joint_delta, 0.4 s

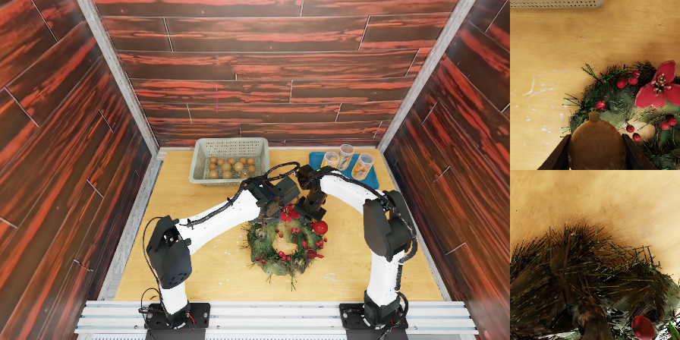R joints 25 113 85 -67 -14 63, 296 -120 67, -18 18 -97, -62 -79 -3, 0. L joints -54 103 93 -68 -21 -53, 276 38 173, 40 5 -91, 5 -100 -4, 48. Camera -126 55 892, 64 1 -77, 0 -100 -1

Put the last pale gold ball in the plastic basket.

R500527473536527498501 L580525521556526599494
